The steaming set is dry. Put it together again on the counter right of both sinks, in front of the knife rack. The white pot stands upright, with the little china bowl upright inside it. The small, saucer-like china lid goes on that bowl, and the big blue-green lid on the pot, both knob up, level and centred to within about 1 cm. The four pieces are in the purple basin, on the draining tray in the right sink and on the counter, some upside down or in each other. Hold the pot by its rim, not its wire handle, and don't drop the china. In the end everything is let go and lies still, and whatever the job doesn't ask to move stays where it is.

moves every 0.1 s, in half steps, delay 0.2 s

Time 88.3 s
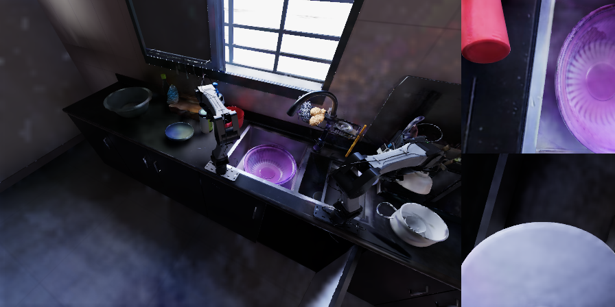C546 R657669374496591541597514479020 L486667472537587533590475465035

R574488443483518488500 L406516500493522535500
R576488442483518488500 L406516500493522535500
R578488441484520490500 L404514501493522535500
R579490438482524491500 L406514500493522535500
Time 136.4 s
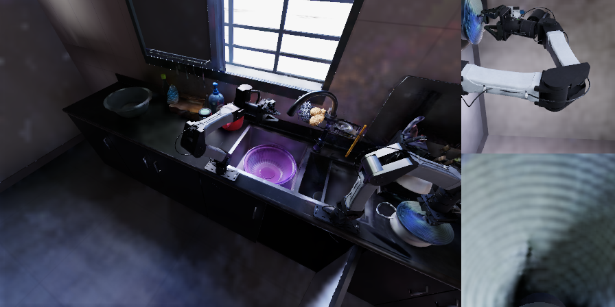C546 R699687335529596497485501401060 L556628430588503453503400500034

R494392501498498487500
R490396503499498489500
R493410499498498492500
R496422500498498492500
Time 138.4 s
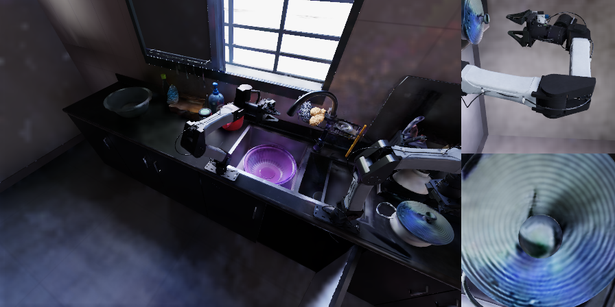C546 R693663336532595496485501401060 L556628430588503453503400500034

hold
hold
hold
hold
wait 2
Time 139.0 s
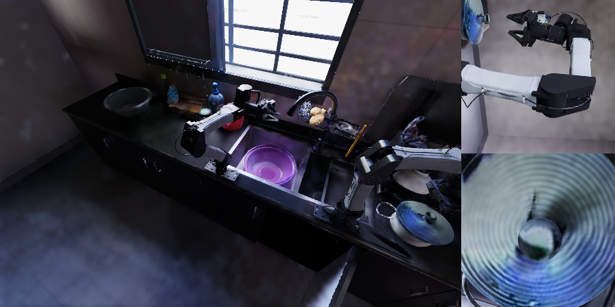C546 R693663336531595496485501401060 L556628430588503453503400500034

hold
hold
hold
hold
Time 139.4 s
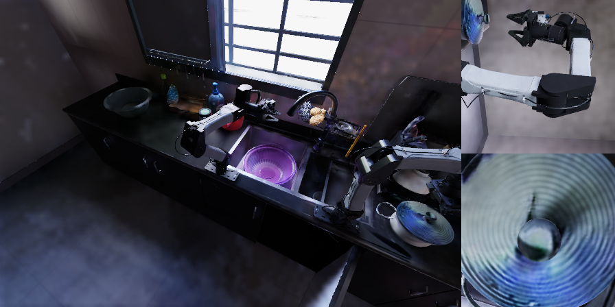C546 R693663336531595496485501401060 L556628430588503453503400500034

hold
hold
hold
hold
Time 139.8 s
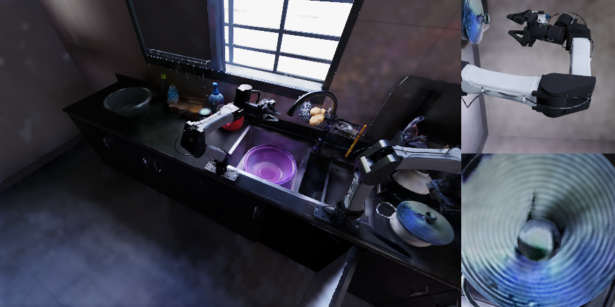C546 R693663336531595496485501401060 L556628430588503453503400500034

hold
hold
hold
hold
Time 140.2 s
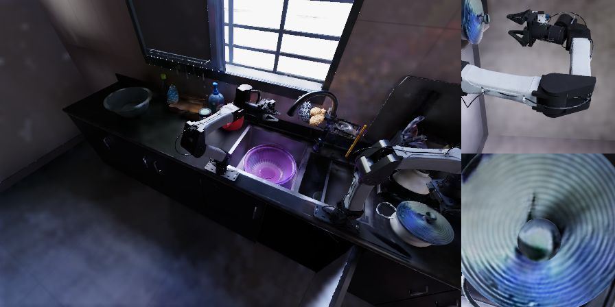C546 R693663336531595496485501401060 L556628430588503453503400500034

done
